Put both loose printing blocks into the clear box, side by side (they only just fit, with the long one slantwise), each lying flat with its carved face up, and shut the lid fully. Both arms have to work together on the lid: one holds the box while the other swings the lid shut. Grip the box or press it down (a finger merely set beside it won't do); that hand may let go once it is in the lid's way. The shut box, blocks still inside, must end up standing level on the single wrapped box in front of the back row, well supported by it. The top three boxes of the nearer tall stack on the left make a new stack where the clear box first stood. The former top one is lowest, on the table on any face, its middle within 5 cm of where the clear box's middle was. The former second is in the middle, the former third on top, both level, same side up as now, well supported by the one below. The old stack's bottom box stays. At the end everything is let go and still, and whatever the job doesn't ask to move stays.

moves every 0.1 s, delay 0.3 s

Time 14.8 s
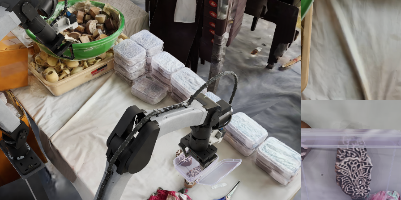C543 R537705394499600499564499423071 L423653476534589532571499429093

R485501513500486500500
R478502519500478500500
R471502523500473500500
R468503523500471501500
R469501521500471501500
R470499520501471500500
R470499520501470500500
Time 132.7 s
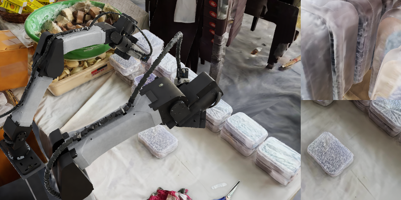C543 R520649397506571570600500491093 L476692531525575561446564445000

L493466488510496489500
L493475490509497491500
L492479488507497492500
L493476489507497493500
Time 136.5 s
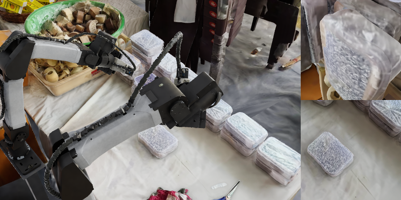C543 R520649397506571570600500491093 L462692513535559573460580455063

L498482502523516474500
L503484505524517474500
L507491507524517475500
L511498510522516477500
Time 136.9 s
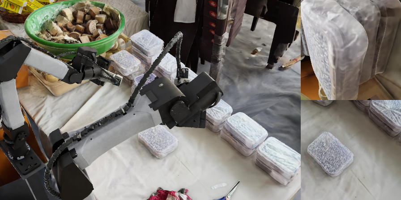C543 R520649397506571570600500491093 L455698511549545575470589466072

L513497510521515478500
L517486514519512482500
L519478515516509485500
L517470515513506488500
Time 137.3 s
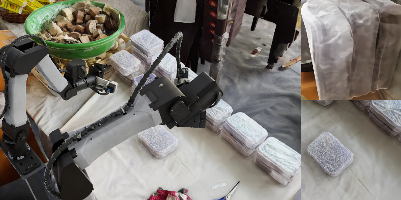C543 R520649397506571570600500491093 L455706513564524573485597482072

L514475514509504491500
L510488512504503495500
L509497512501502497500
L507500510
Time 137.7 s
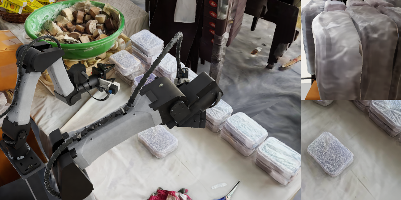C543 R520649397506571570600500491093 L460703518572505569496600497072

L506501509
L507502509
L508503510
L509504510
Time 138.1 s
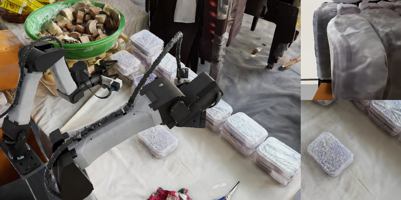C543 R520649397506571570600500491093 L462701520573502568499600499072

L507505508
L505506506
L502506504
L502506504
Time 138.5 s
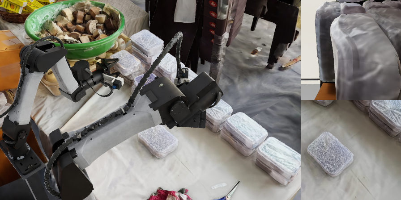C543 R520649397506571570600500491093 L464700522573501568499600500072

L502505504
L502505504
L502505503
L502503501
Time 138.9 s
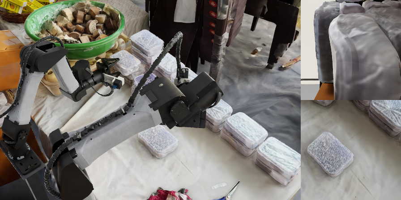C543 R520649397506571570600500491093 L464701522573501568499600499072

L501502500
hold
hold
hold
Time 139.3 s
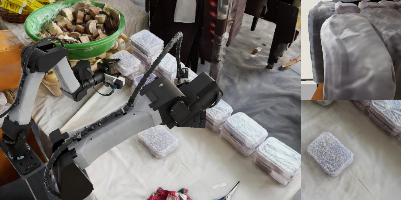C543 R520649397506571570600500491093 L465702523573503568499600497072

L500499500501500500494
L500499500501500500494
L500499500501500500488
L500499500501500500488
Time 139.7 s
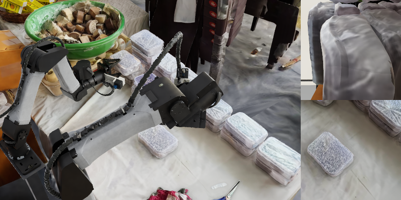C543 R520649397506571570600500491093 L465702523573503568499600497070

L500499500501500500488
L500498500501500500488
L500498500501500500488
L500498500501500500488
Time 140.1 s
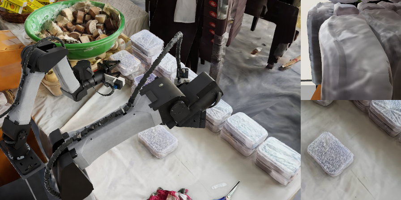C543 R520649397506571570600500491093 L465702523573503568499600497054

L500499500500500500488
L500501500500500501488
L500502500500500501494
L500502500500500501494
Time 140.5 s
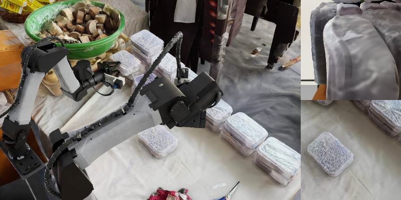C543 R520649397506571570600500491093 L465702523573502568500600498040

L500502500500500501494
L500501500500500501504
hold
hold
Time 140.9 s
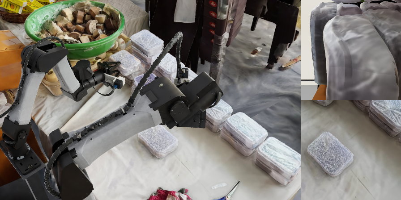C543 R520649397506571570600500491093 L465702523573502568500600498040

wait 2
L502491496
L505481493
L508468487
L510456482
L509447470
L506440465504498496500
L505446462504497495500
L506454463504496495500
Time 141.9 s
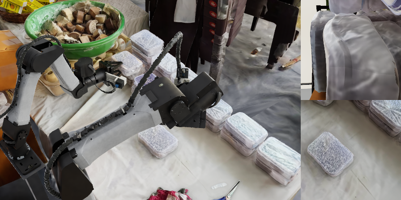C543 R520649397506571570600500491093 L469697518575509566494600494040

L505464466503495496500
L506472466502495496500
L507474466502494496500
L509474464503494495500
